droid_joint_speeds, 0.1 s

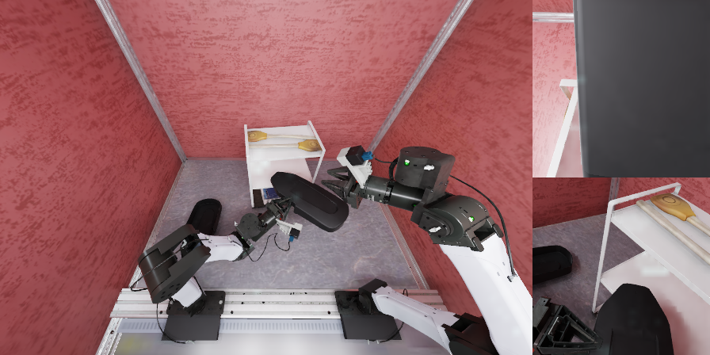R joints 24 64 90 -50 -25 -22, 247 -113 440, 59 72 -36, 80 -56 20, 33. L joints -49 95 33 72 1 90, 294 -34 250, 63 -75 18, 12 -14 -98, 24. Camera -52 59 797, 64 -1 -77, 0 -100 1

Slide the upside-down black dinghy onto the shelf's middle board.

[0.00, 0.00, 0.00, 0.00, 0.00, 0.00, 0.63, 0.57, 0.00, 0.03, -0.04, 0.55, -0.08, 1.00]
